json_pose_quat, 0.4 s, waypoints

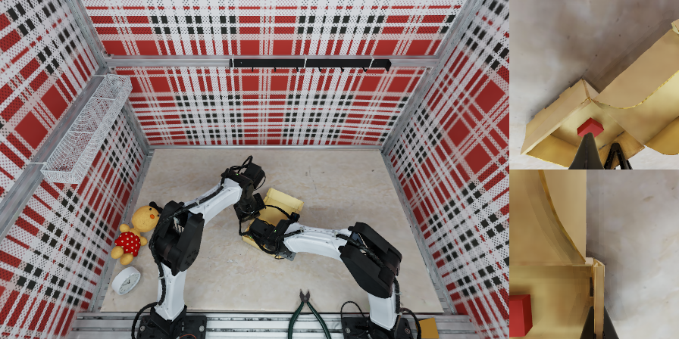R 256 -48 27, 36 -21 -91, -47 -88 2, 5. L 343 59 79, 4 -26 -96, 36 -89 26, 0. Camera -96 57 911, 62 1 -78, 1 -100 0
{"right": {"position": [0.256, -0.048, 0.027], "rotation": [0.061, 0.949, -0.233, 0.205], "gripper": 0.005}, "left": {"position": [0.343, 0.059, 0.079], "rotation": [0.135, 0.973, 0.186, -0.005], "gripper": 0.000}}

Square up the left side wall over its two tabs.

{"right": {"rotation": [0.062, 0.949, -0.233, 0.206], "gripper": 0.000}, "left": {"position": [0.315, 0.070, 0.080], "rotation": [0.205, 0.881, 0.420, -0.068]}}
